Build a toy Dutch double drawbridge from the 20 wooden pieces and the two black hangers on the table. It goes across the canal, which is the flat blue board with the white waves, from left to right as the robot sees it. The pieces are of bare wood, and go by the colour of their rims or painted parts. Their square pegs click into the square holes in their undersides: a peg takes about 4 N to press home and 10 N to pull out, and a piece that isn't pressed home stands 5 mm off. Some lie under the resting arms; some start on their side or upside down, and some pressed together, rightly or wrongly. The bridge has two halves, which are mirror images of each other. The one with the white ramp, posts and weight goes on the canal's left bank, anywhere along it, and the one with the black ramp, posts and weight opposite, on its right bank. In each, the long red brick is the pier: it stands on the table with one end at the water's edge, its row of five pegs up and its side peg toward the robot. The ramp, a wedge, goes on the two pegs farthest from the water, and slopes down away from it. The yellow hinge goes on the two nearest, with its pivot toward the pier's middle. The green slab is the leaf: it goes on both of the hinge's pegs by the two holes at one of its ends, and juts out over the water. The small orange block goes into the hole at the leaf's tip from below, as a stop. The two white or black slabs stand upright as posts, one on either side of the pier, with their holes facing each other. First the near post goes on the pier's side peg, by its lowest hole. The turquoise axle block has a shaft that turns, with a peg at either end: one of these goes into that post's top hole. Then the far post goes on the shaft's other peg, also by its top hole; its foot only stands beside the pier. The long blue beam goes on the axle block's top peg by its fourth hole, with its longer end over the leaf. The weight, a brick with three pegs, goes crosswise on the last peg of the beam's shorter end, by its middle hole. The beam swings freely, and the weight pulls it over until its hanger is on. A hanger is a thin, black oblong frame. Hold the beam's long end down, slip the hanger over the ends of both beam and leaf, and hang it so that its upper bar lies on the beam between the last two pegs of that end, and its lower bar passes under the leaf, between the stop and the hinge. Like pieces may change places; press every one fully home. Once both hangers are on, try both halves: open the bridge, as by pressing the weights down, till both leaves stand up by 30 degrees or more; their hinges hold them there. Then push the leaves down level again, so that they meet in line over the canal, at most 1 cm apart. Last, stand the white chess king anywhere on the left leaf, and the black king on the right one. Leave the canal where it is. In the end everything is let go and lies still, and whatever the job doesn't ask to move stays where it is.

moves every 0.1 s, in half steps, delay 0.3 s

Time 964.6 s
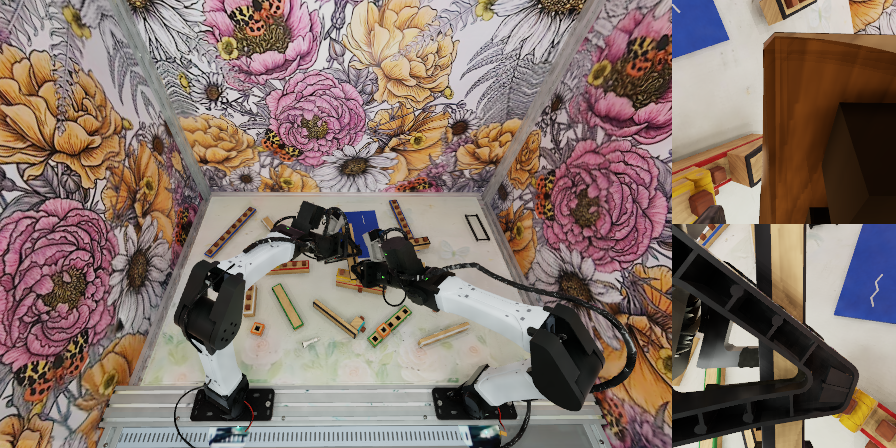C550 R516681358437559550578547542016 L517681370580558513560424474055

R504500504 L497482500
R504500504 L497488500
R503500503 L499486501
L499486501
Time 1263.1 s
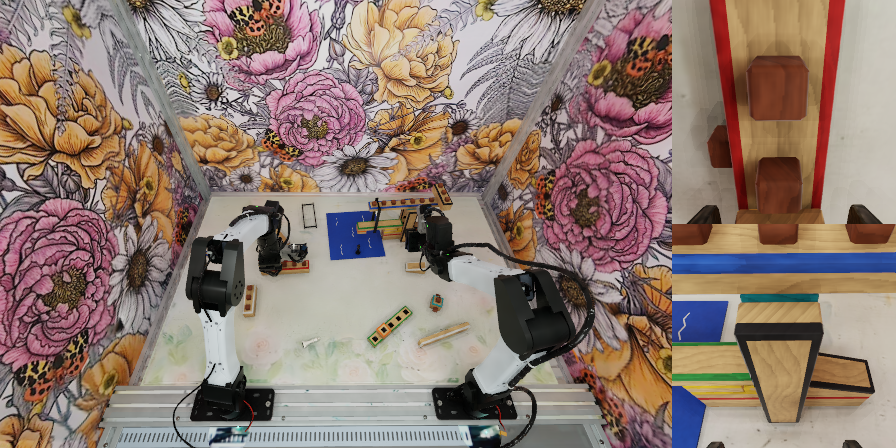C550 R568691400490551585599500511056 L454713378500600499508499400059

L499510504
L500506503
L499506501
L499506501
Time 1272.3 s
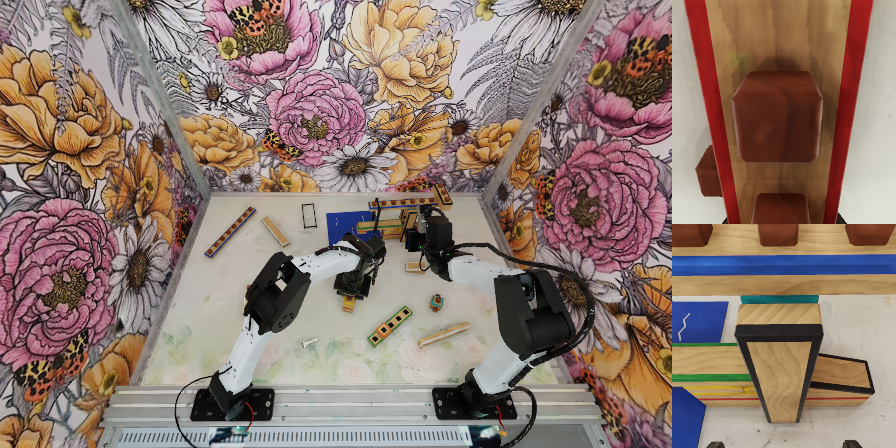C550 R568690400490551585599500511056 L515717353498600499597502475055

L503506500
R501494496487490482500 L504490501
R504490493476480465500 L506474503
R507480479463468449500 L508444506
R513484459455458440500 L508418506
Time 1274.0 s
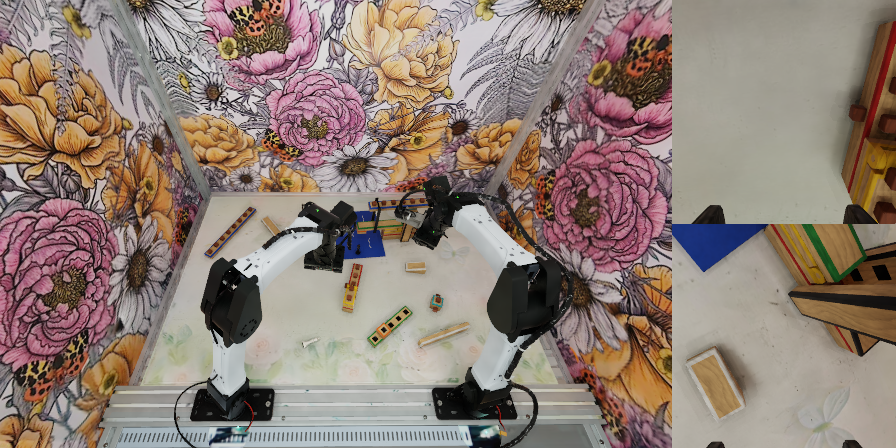C550 R571687387498596529539474588056 L490685362497598518599504491055

R511576446463474497500 L496470521520502497500
R510556453470484499500 L500476514514504497500
R510546459475492500500 L500478511513504499500
R509546460475496500500 L499478510511504497500
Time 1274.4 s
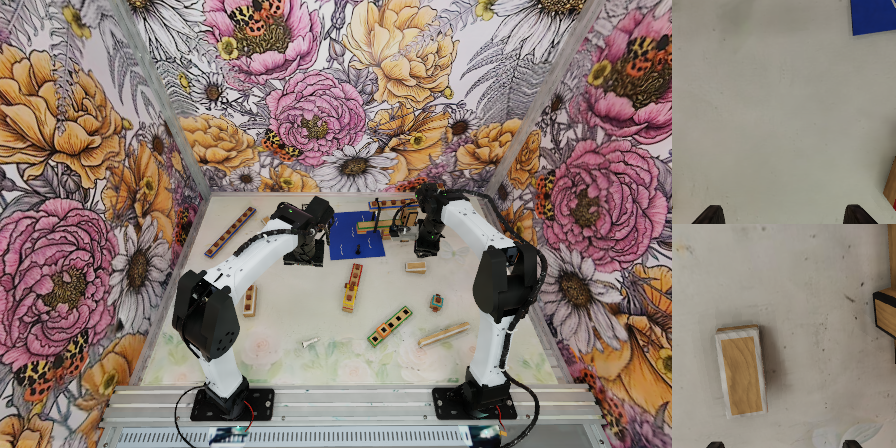C550 R572697384500599512515488598056 L482681365496596527600505496055

R510546459475496500500 L499478510511502497500
R509544460475498500500 L499478510511502497500
R509546460475498500500 L500478508511504497500
R509546460475498500500 L500478508511502497500
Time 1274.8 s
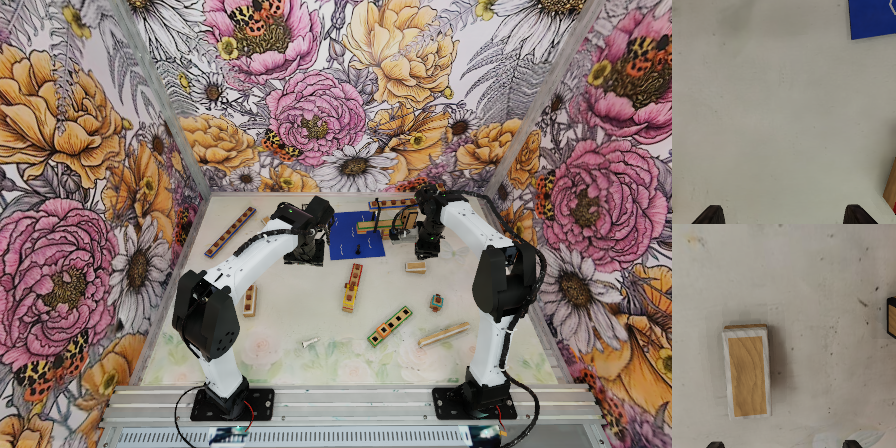C550 R572697384500599512512488599056 L482681365496596528600506496055

R509546460475498500500 L500478508511502497500
R509544460475498500500 L500478508511502497500
R510546459475498500500 L499478510511502497500
R509544460475498500500 L499478510511502497500
R510546459475498500500 L499478507511502497500
R509544460475498500500 L500480506510502499500
R509546460475498500500 L499480504510502499500
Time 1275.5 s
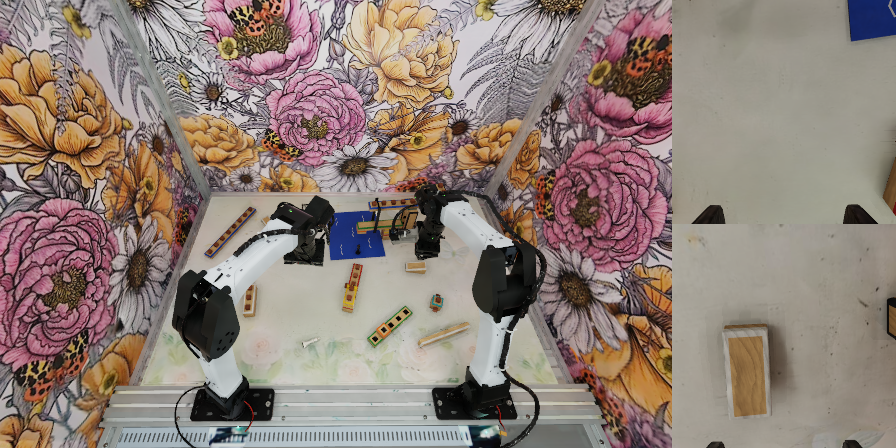C550 R572697384500599512512488599056 L482681365496596528600505496055

R509544460475498500500 L499478504508502497500
R509544460475498500500 L499480504508502497500
R509544460475498500500 L499478504508502497500
R509544460475498500500 L499480504508502497500
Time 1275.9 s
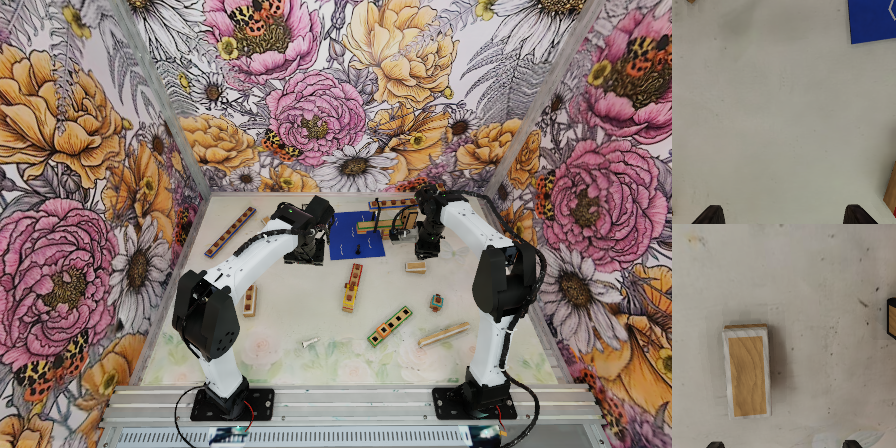C550 R572697384500599512512488599056 L482681366496596529600506496055

R509544460475498500500 L499480504508502497500
R510540462476500501500 L499480504508504497500
R509528469482500501500 L501478504508504497500
R504510482490500501500 L501480504508502497500
R500500489 L501478504508502497500
R501500490 L499478504508502497500
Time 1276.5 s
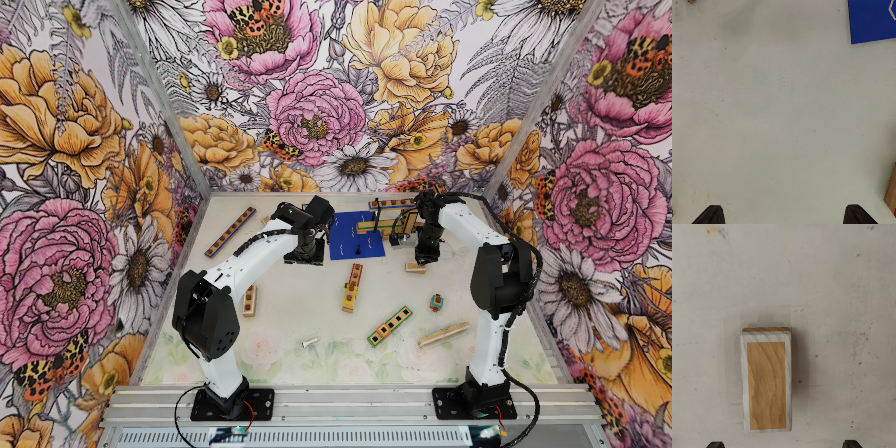C550 R573703380500600503511497599056 L482681366496596529600506495055

R501500490 L499478504508502497500
R504520490 L499480504508502497500
R507536490 L499480504508502497500
R509542492496502501500 L499478504508502497500
R504540501 L499478504508502497500
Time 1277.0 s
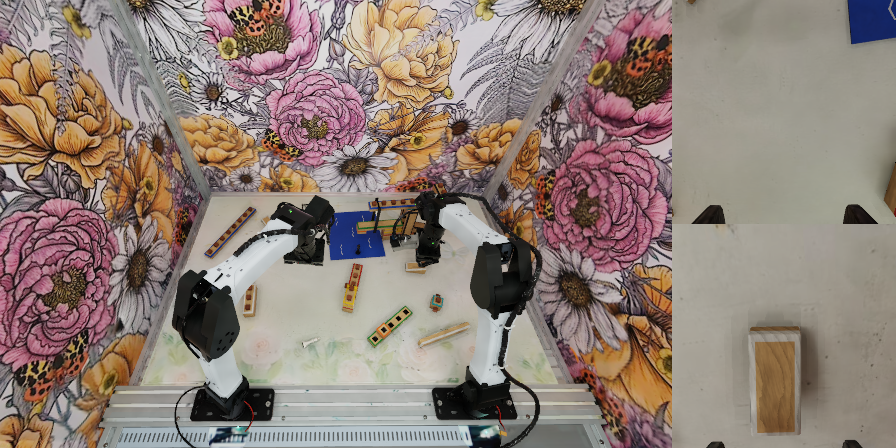C550 R573703380500600502511498599056 L482681366496596529600506495055

R501534507 L500480503508502497500
R499530507 L501478504508502497500
R499526507 L499480504508502497500
R497518506 L499480504508502497500
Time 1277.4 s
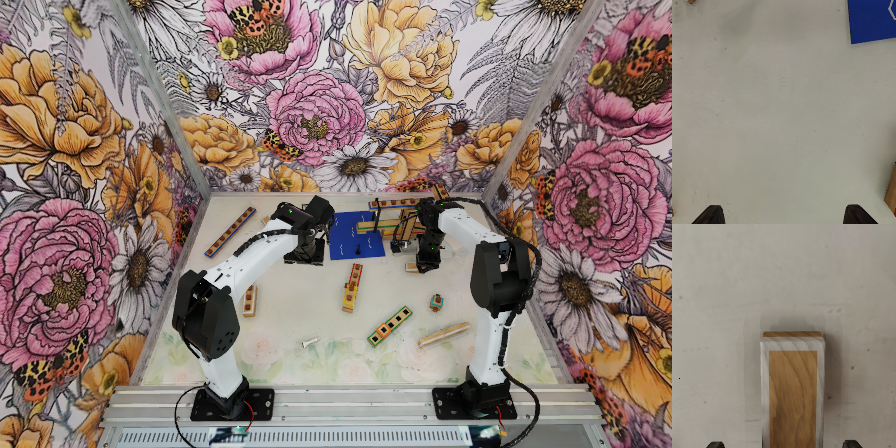C550 R574710378500600499512501599056 L482681366496596529600506495055

R499518504 L499480504508502497500
R500520503 L499480504508502497500
R499522501 L500478506508502497500
R499522501 L499482504508502497500
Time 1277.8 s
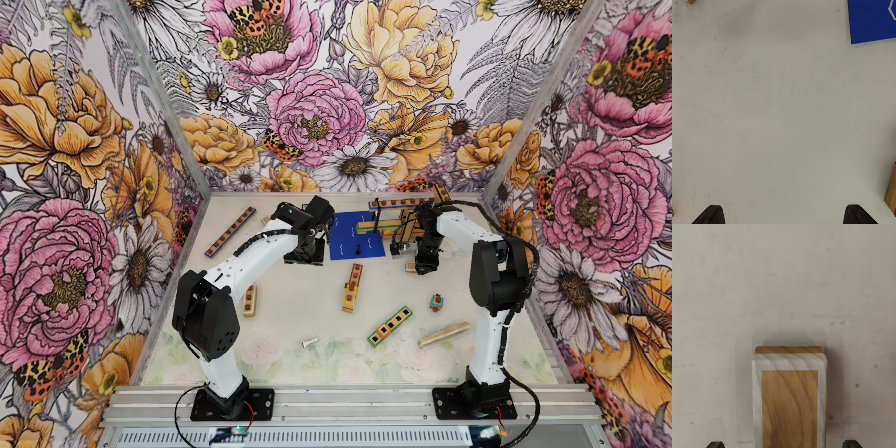C550 R574713378500600500512500599056 L482681366496596529600506495055

R499514501 L500486503506502497500
R499508501 L500492503
R499506501 L501494501
R500506500 L501494501
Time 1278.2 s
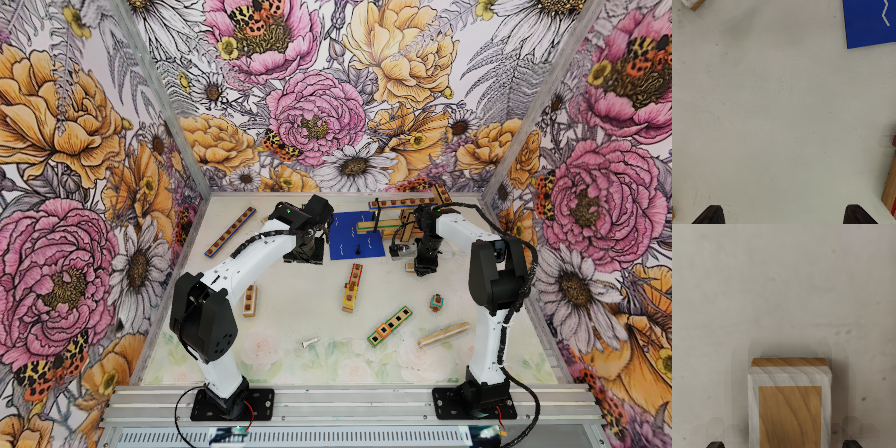C550 R574715378500600500512500599056 L482679366497595531600505495055

R500504500 L501494501
R499504499 L501494501
R499504499 L501494501
R499504499 L501494501
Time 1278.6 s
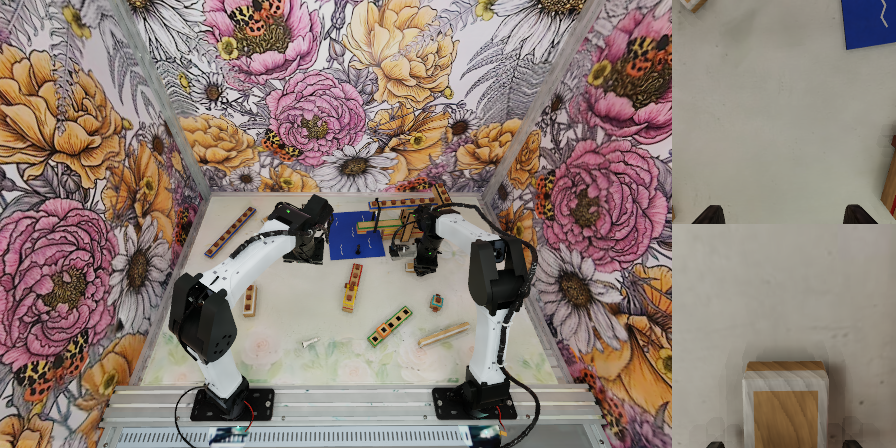C550 R574715379500600501512499599056 L482679366497595532600505495055

R500504500 L500496503
R499504499 L501496501
R499504499
R500504500
hold
R500504500
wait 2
R500502500500500500460
R500502500500500500460
R500500500500500500465
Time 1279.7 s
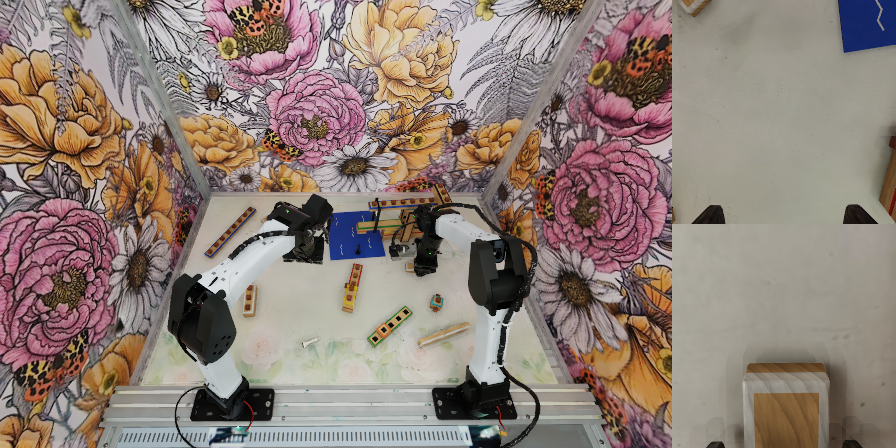C550 R574716379499600500512500599056 L482678366498595532600504494055

R500500497500500500470
R501500499500500500471
R500500497500500500471
hold
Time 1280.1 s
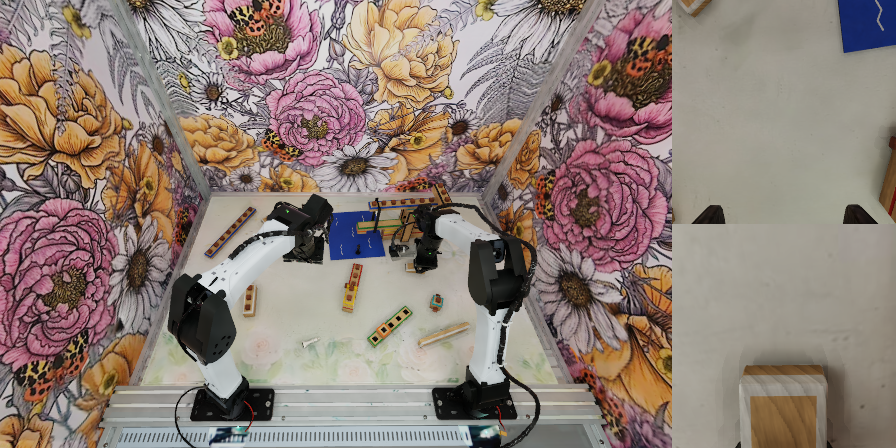C550 R574716379499600500512500599031 L482678366498595532600504494055

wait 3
R500482500 L470500501
R500464500 L439500504
R489432497500512500490 L405500501
R477400497500522500490 L390498500
R452372491503548500490 L431498498
R432358477501568499490 L477500500499508496500
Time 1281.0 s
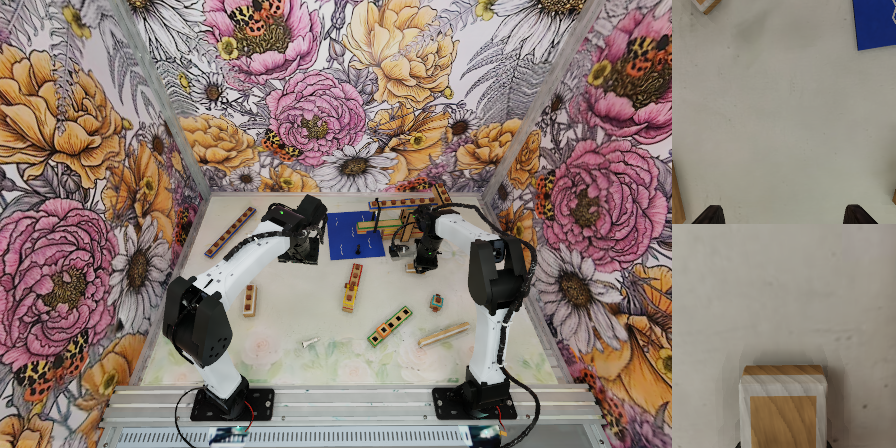C550 R574715378500600499512501599031 L473678366496594532600506496055

R417360459500584500490 L510504504499510496500
R415364449499596499490 L517506500497508494500
R422386445497604500490 L514508500497506497500
R424402449499608499490 L513508501497504497500
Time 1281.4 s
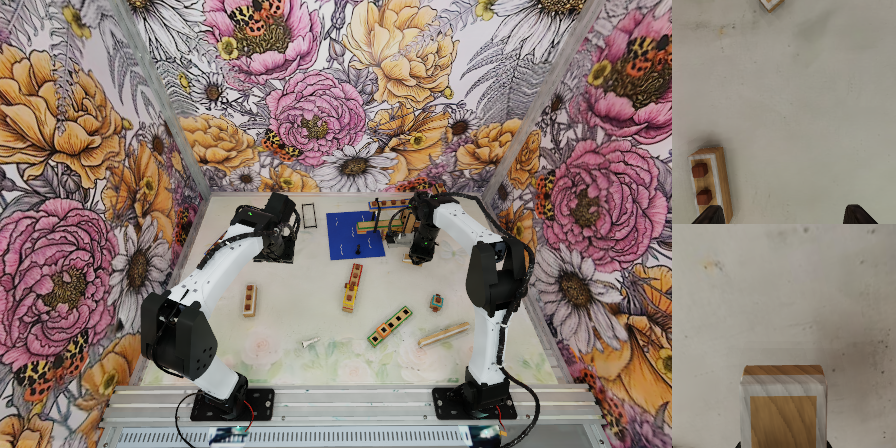C550 R565700379499600500536500593031 L462677366495594533600506497055

R422432456499610499490 L511508500
R417450467500610500490 L511508500
R410486480500612500490 L511508500
R401518491499612499490 L511508500
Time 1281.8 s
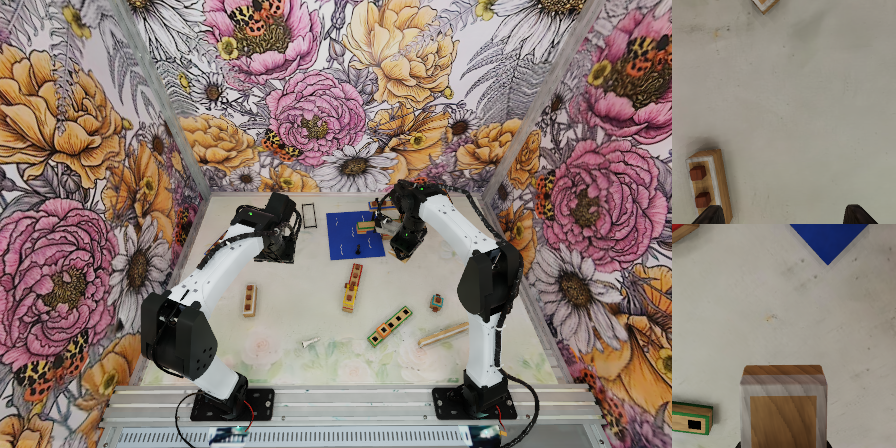C550 R552687373499600500574501567031 L463677366496594534600506496055

R398546497496608499490 L511508500
R395556500499604499490 L510508501
R408550501503592500490 L508508500
R417540507508582503490 L506508500
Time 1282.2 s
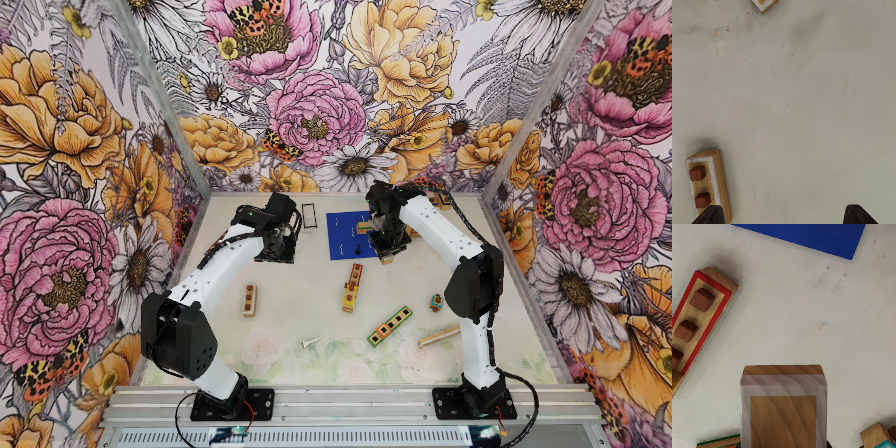C550 R536689370500600498597501524031 L463677366496594534600506495055

R439534510511562503490 L506508500
R456536515513544504490 L504508501
R473522515510526504490 L504508501
R484512513507516501490 L504508501
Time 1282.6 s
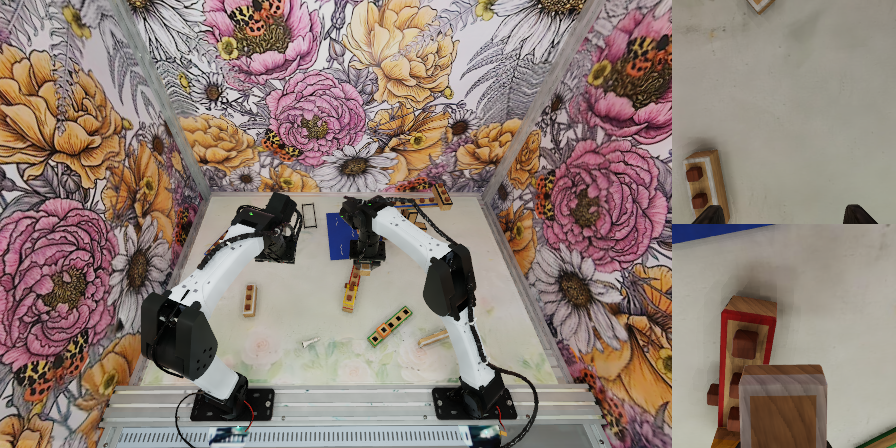C550 R524699368501600495599499486031 L464677366497594534600505495055

R486498511508508503490 L504508501
R489496508507506501490 L504508501
R490496507507504501490 L504508501
R491494506506502500490 L504506501
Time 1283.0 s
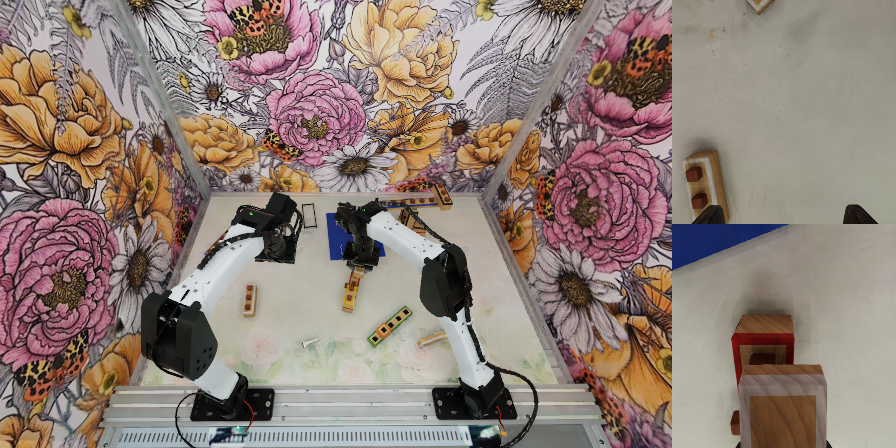C550 R522703369499600497597500476031 L464677366497594534600505495055

R490492504 L503506500
R491492506 L501506501
R491492506 L501504501
R491492506 L501504501
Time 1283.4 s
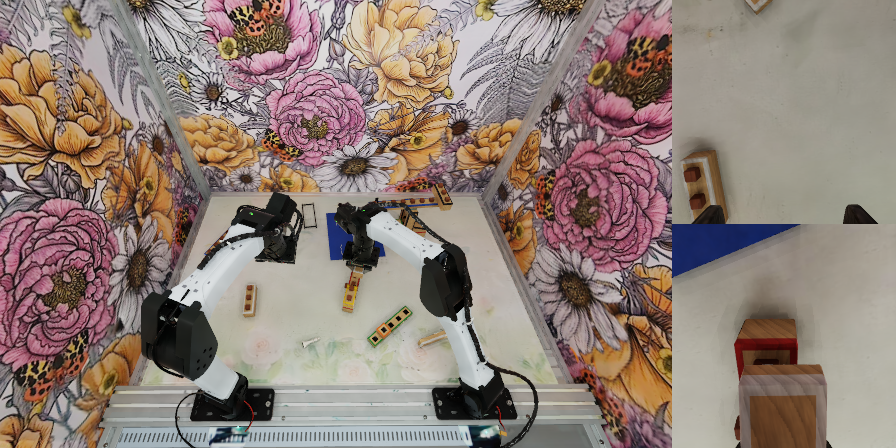C550 R522703369499600498597500475031 L464677366498594533600504495055

R491492506 L501504501
R491490506 L501504501
R491492506 L501504501
R493492504
R496494504
R496494504
R496494504
